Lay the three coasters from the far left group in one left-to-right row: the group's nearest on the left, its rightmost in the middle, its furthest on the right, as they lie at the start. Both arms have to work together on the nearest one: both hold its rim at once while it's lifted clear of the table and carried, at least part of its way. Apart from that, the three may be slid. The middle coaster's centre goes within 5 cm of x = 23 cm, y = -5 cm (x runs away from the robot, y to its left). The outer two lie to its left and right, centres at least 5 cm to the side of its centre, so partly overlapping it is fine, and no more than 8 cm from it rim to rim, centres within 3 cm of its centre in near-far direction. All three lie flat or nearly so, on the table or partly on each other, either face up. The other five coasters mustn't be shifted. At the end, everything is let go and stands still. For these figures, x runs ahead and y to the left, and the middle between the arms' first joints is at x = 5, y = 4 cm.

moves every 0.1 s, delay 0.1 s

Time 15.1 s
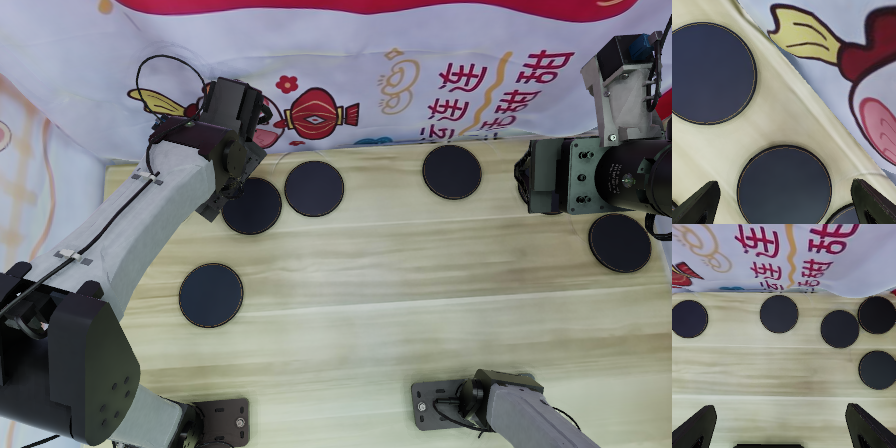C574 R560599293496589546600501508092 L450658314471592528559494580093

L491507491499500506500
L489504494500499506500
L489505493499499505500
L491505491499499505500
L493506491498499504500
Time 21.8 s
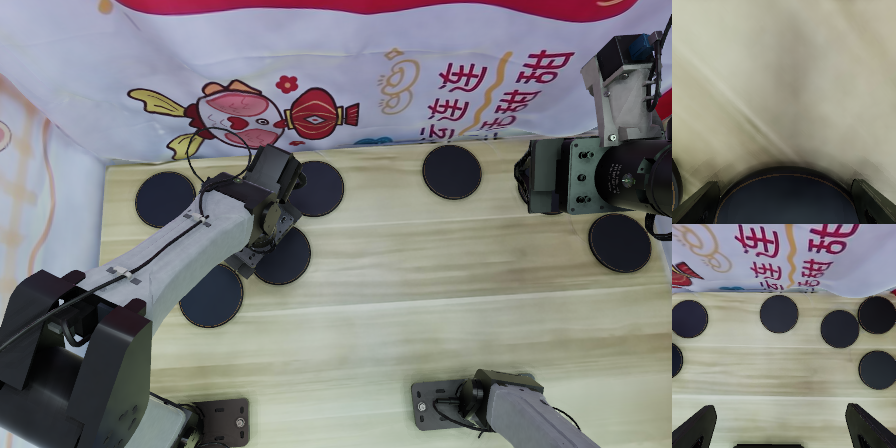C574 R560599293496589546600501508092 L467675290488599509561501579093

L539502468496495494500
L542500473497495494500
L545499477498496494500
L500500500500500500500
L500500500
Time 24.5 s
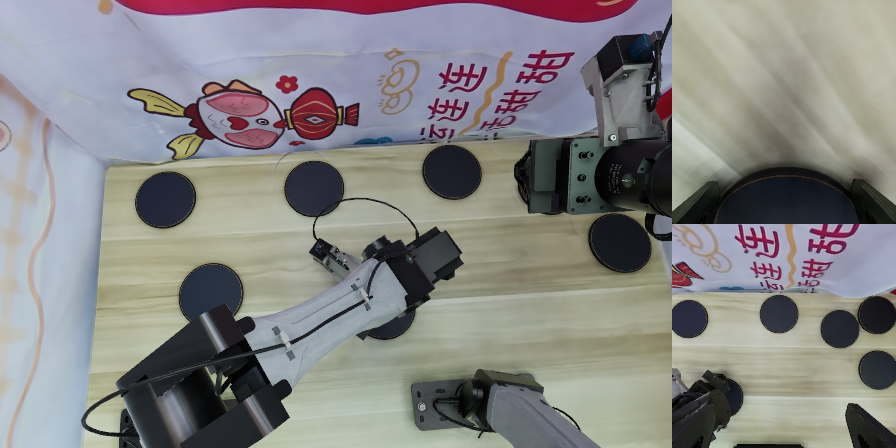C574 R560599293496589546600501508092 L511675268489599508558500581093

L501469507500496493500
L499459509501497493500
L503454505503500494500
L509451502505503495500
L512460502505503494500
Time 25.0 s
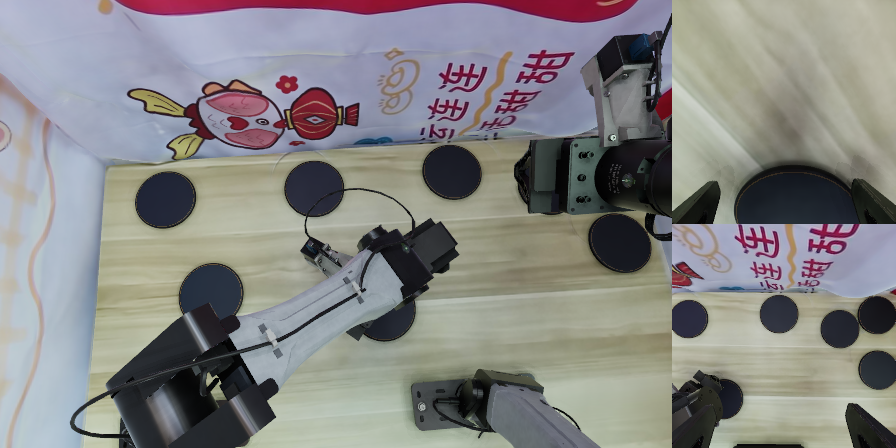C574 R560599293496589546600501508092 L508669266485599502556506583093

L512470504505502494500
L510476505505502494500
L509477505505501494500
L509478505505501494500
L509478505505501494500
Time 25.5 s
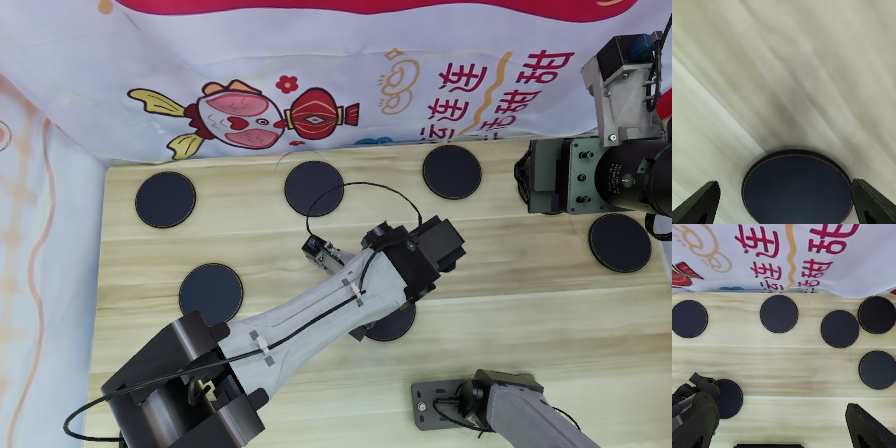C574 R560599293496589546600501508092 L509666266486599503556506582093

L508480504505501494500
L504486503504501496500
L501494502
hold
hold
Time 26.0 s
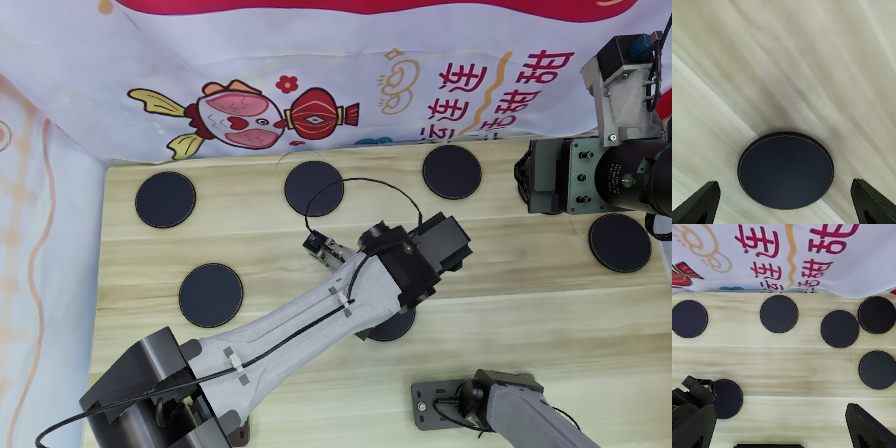C574 R560599293496589546600501508092 L511661267491599507557499582093

hold
R503504498498501501500 L487502504499502501500
R505507496497502502500 L475503509498504502500
R509510494496502502495 L463500511499512501500
R510512493495502502495 L453499513499518501500
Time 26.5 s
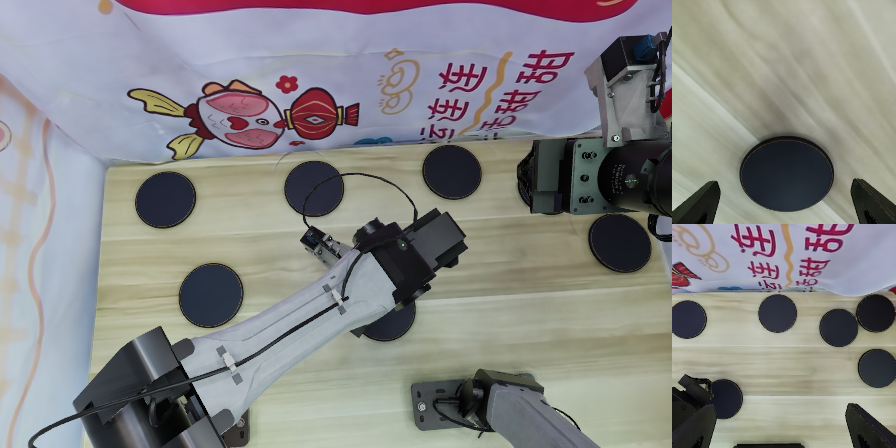C574 R561600292497589545600501505090 L506660270491599507561499580093

R510512494495501501493 L452499509498524500500
R510512495495500501500 L453500507497527499500
R510513496495500501494 L452504505496529500500
R510514497495500502500 L453506504496530500500
R507512498496499502500 L468508499496523500500
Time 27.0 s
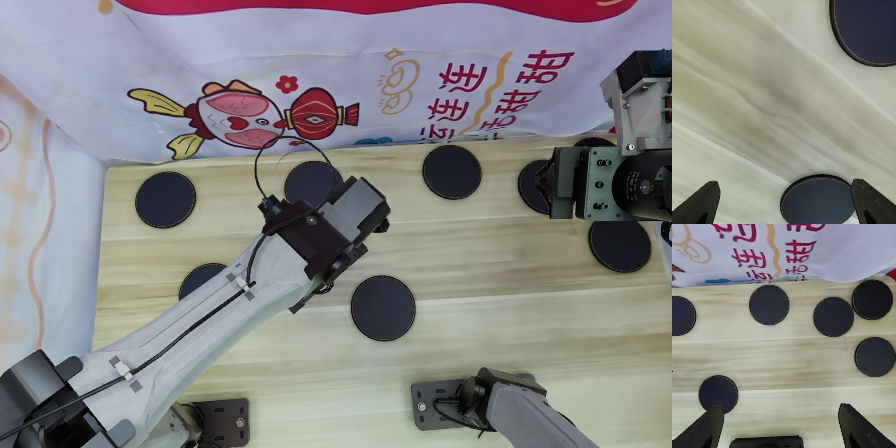C574 R566603290498591541600502502081 L489657276496599511578497562093

R506511497496499501500 L469508499496523500500
R507510496496499501500 L466509500496524500500
R506509497497499501500 L470508499496519500500
R507509496497499502493 L469508500496521500500
R507510496496499502493 L466509501496524499500
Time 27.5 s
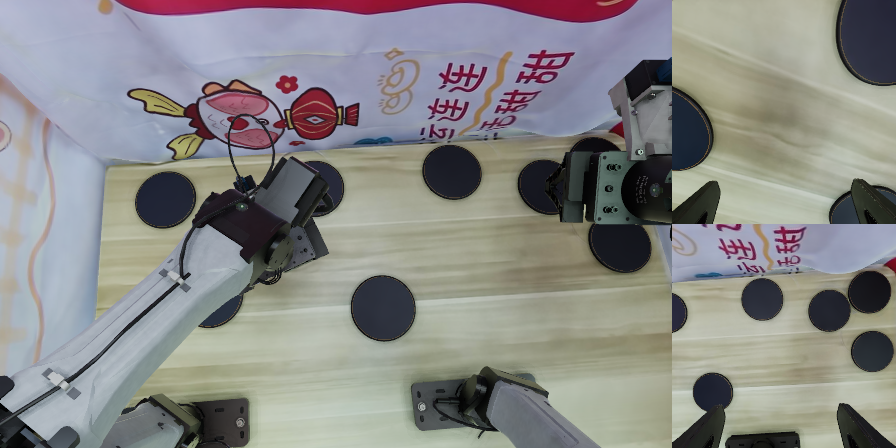C574 R569605289498592539600502500078 L476657280498599511591498541093

R506509497497499502500 L471509499496519499500
R506510497496499502500 L470509499497521499500
R507510496496500501500 L468509501497524498500
R505509496497499501500 L473510499497519498500
R506510496497500501492 L473513499496521498500
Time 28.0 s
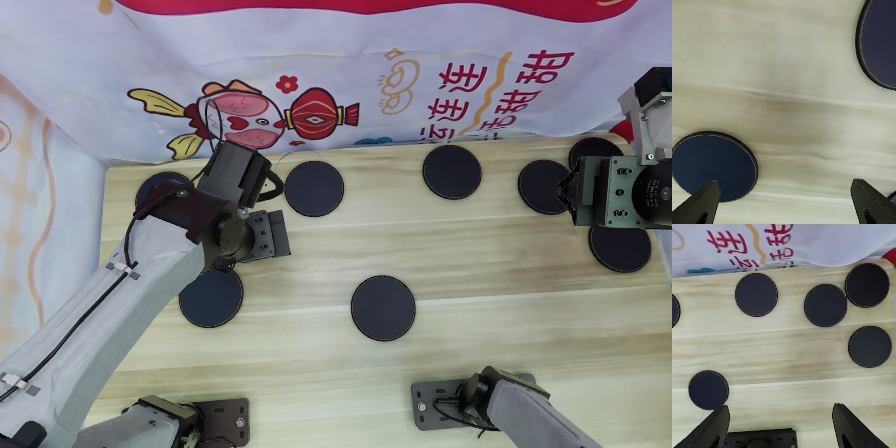C574 R573607288498593537600502499074 L462657284499599512598498520093

R508510496497500501492 L470517499494524498500
R507508497497500501500 L475516497494520498500
R507508497497499502500 L475514502496521498500
R507509497497499502500 L474511507497522497500
R506509496497499502500 L476510508498519496500
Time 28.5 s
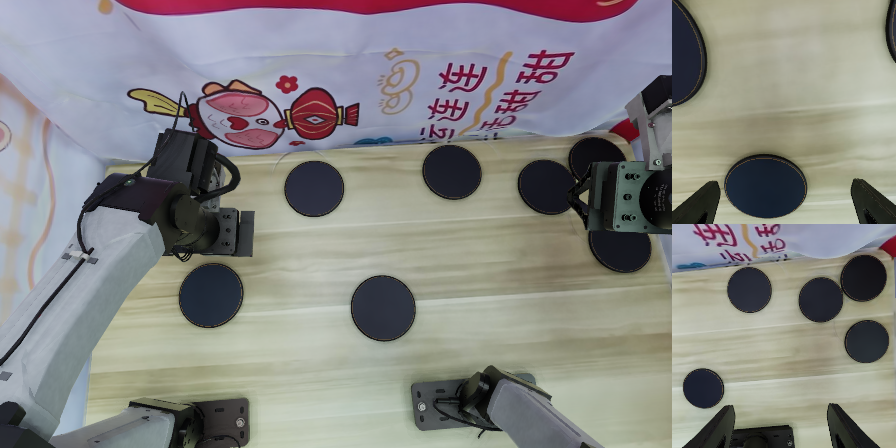C574 R576608287499594534600502497066 L450658287501599511600500497093

R506509496497500502494 L474509509498522496500
R507510496497500502494 L471508510499525495500
R506509497497500502500 L477508509499520496500
R506510497497499502500 L476510506498522495500
R508510496497500501500 L473510507497524495500
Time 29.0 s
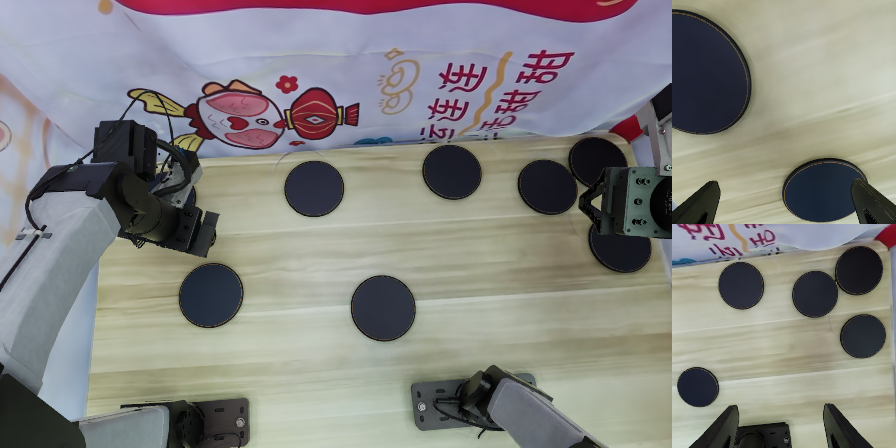C574 R579610286499595532600502495061 L436660290503600509596499472093

R506509497497499501500 L478509505497519495500
R507509497497500501500 L477510506498521495500
R510509497 L474510508499523494500
R509509497 L478510508499519494500
R509509498497500500500 L477512507499520494500
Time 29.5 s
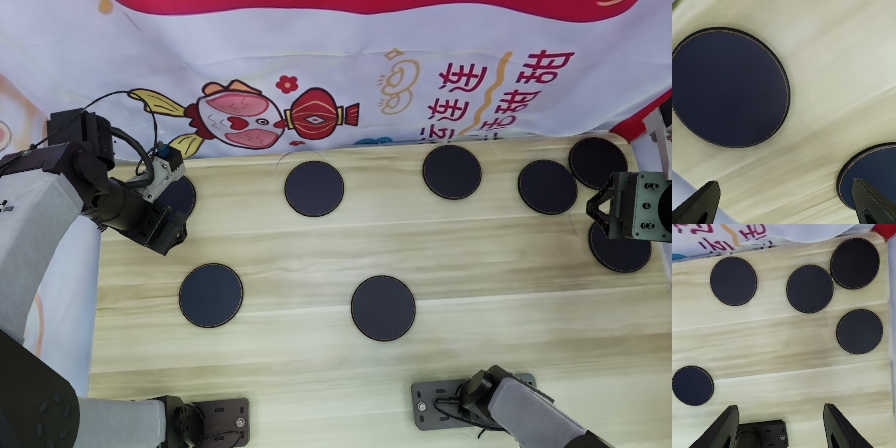C574 R583612285500595530600502493061 L422661294505600507587499451093

R510509498 L477512507500520494500
R510509499 L479512508500517494500
R512509499498500499500 L481512506499512494500
R512509499 L486512505499507494500
R511509499498500499500 L490511504500503494500
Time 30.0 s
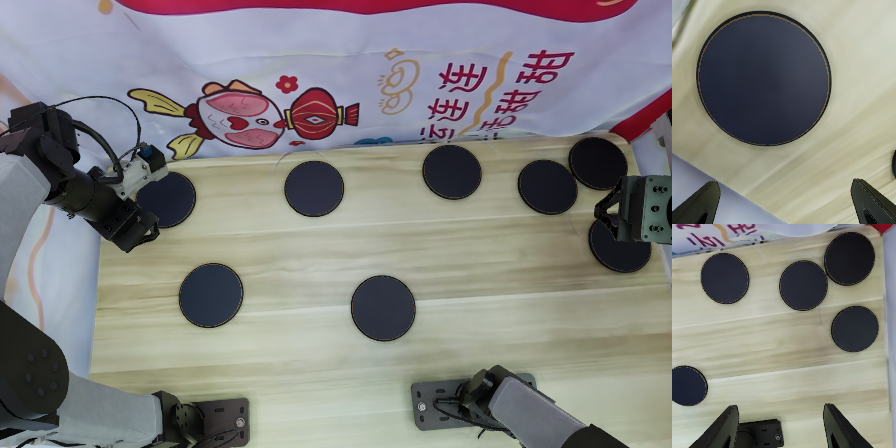C574 R586613284500596529600502492061 L413663297507600505577498436093

R508508498499500500500 L492511503500501494500
R506508499 L493511504500501494500
R505507499 L494511504500500494500
R503504499 L500511504500500495500
R501503498 L505510506500501495500
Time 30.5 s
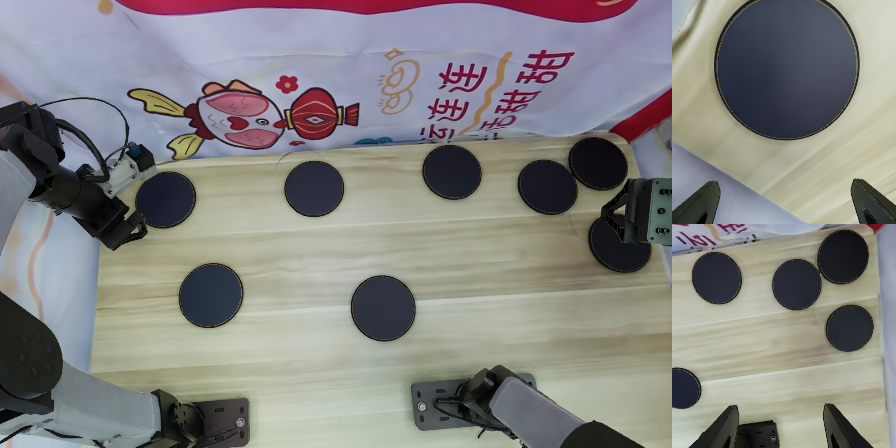C574 R588615284501596529600501491061 L408664298507600505575498434093

R501502498500498500500 L508510507500501496500
R501500498 L509511509500501497500
R500500498 L510511509501502497500
R500500498 L508511507
L505511504499500497500
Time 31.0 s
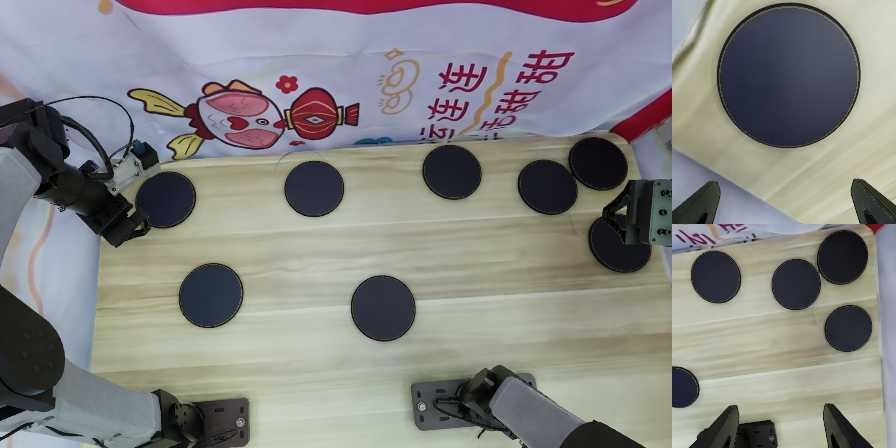C574 R589615284502596529600501492061 L409664300506600506574500433093

L505511502499499497500
L504511502499499497500
L504510501499499497500
L504510500498499496500
L504509500498499496500
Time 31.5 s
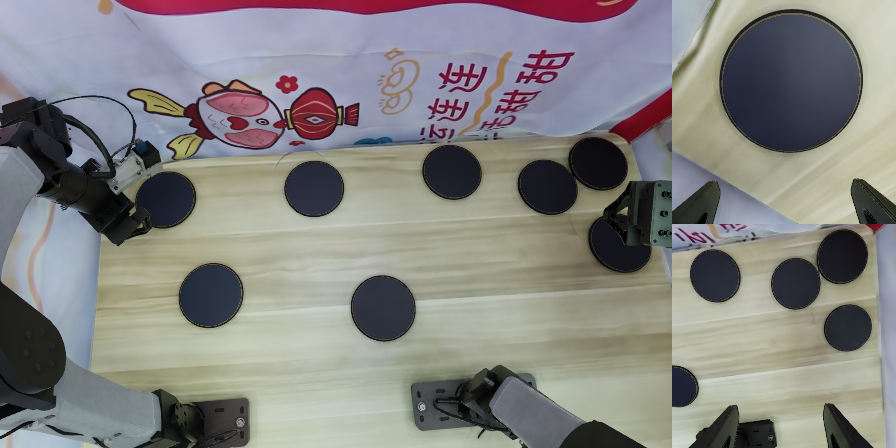C574 R589615283502596529600501493061 L409666301506600506574499432093

L504506500499499497500
L503501501
L502499501
L502499501
hold
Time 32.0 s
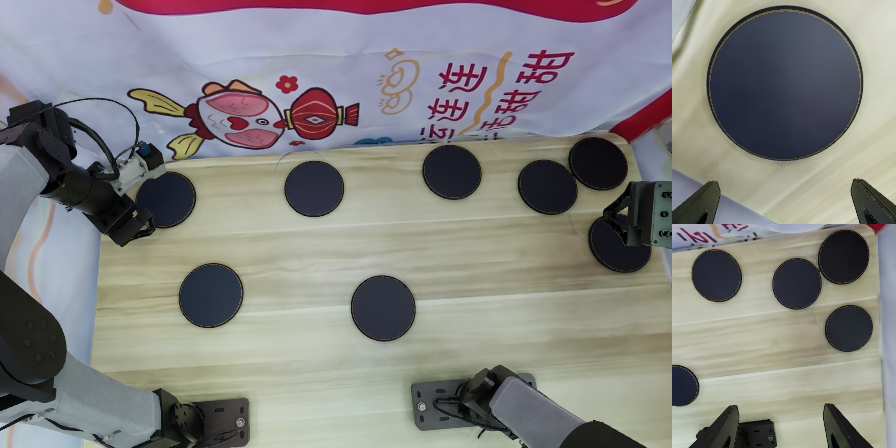C574 R589615283501596529600501493061 L410667301509599505574497433093

hold
hold
hold
L500505501500501500500
L500511502500502500500
L500511500
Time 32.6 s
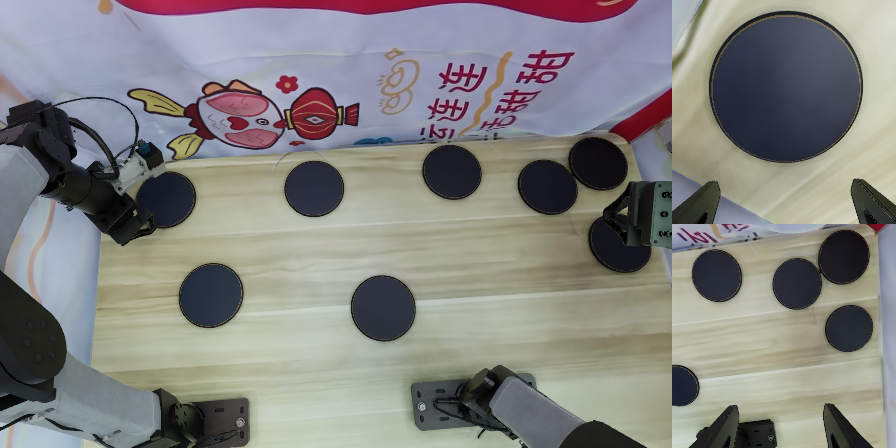C574 R589615283501596529600501493061 L410667302509599507574498433093

L502515497498503499500
L503515495498503499500
L504517494498504499500
L505519491496504499500
L505517490496504499500
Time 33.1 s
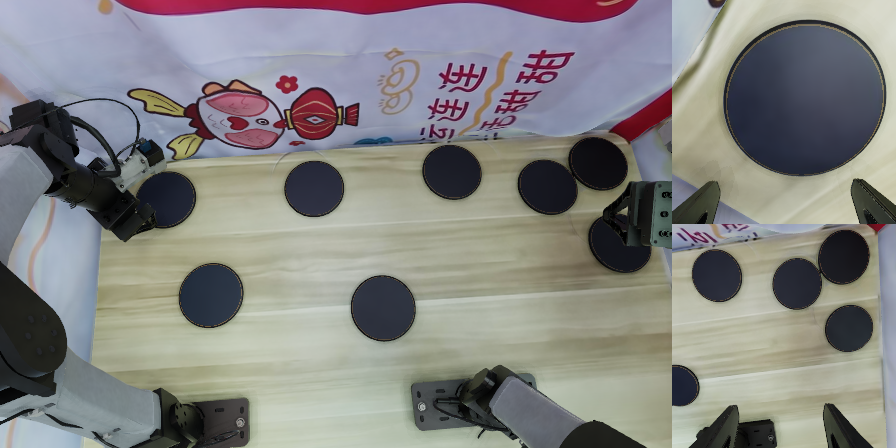C574 R589615283501596529600501493061 L409670304508599509574500433093

L505517489496504499500
L505517490496503499500
L505517489496503499500
L505515489496503499500
L505512489496503499500
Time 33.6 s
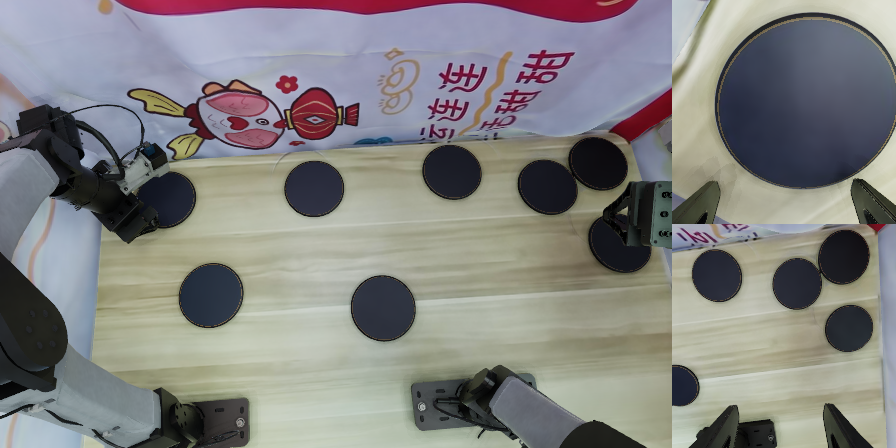C574 R589615283501596529600501493061 L409673304508599509573500432093

L505511490496503499500
L505510490496503499500
L504509492497502499500
L502505495
L502504495
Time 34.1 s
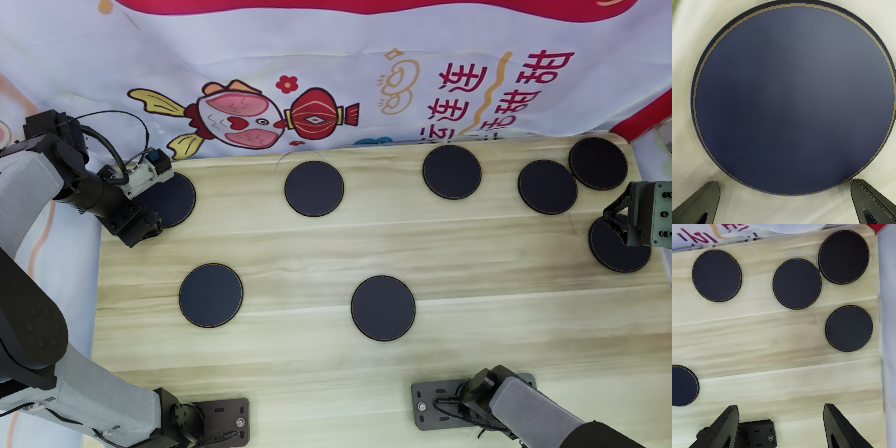C574 R589615283501596529600501493061 L410674302509599507572499431093

L502504495
L502504495
L502504495
L502504495
L502504495
L502504495
L502504495
L502504495
L505500500
L507496504
L513496508499501499500
L516496511501501500500
L520494510502502499500
L523493507503502498500
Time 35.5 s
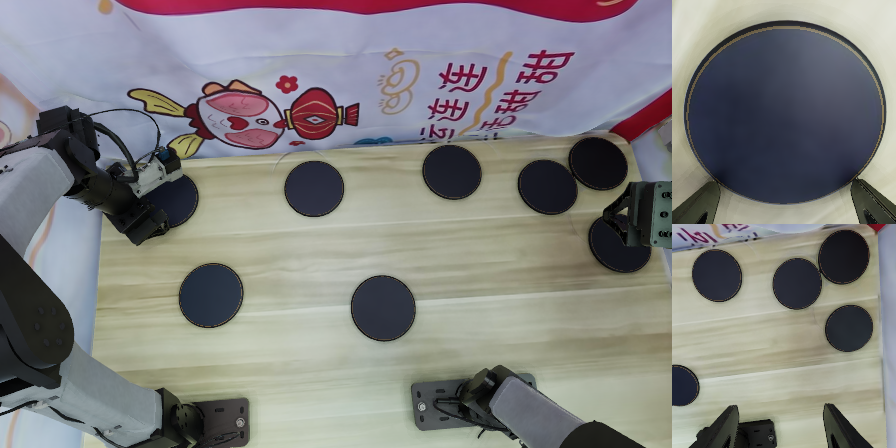C574 R589615283501596529600501493061 L414674304509599506569498428093

L527493506503505497500
L530493505504508496500
L532493501502513496500
L532493497501516496500
L527493497500519499500
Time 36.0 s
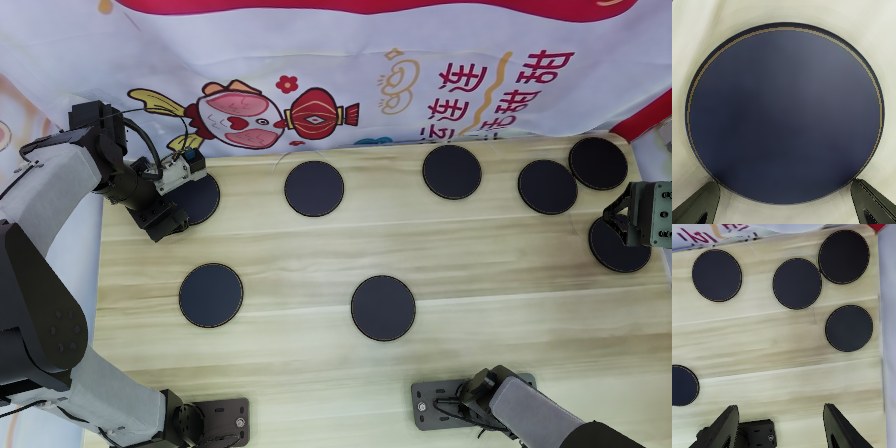C574 R589615283501596529600501493061 L424674305510599506560499420093

L522493497499520501500
L519492498499521503500
L517492501500521504500
L516493498500521506500
L515494494499522507500
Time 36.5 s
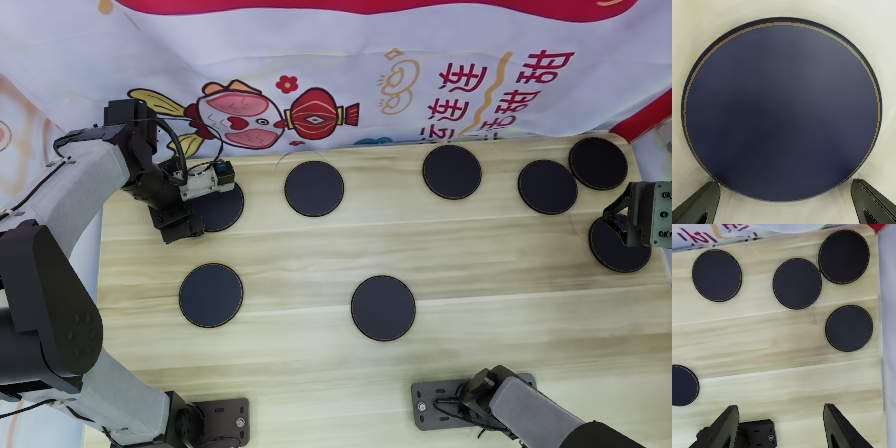C574 R589615283501596529600501493061 L434674304510599501535497406093

L513495496501522509500
L512495499503522510500
L515495496504522510500
L519495493504523509500
L524494488503522507500
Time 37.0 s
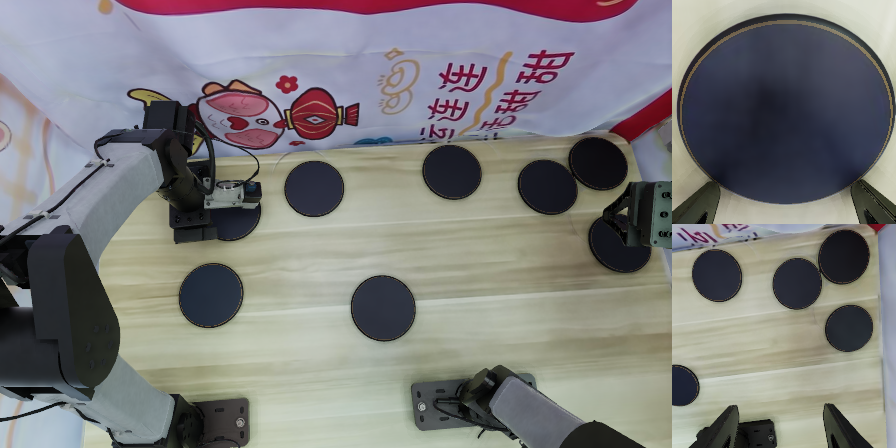C574 R589615283501596529600501493061 L442675303500600501506501400093

L525494485503520507500
L525495483502515505500
L525495482502511504500
L524495482502506503500
L525496481502502502500
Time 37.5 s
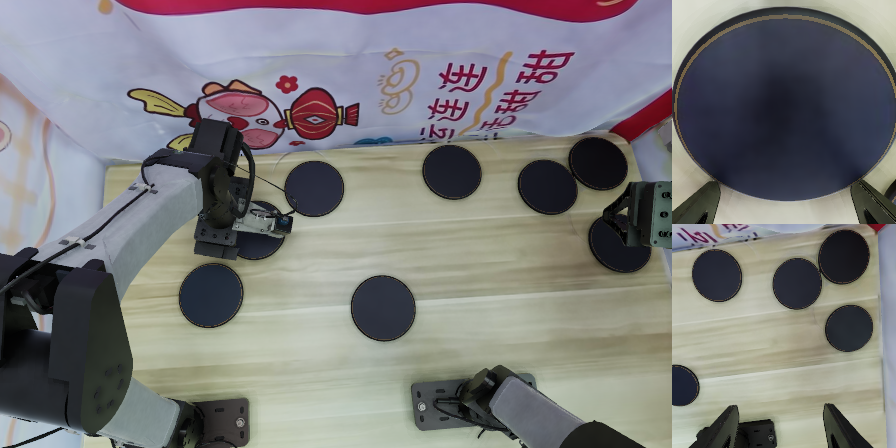C574 R589615283501596529600501493061 L454674296495600503482502402093

L526496481501497501500
L527496480501494500500
L528496478500490500500
L529496475499487499500
L533497482499483499500
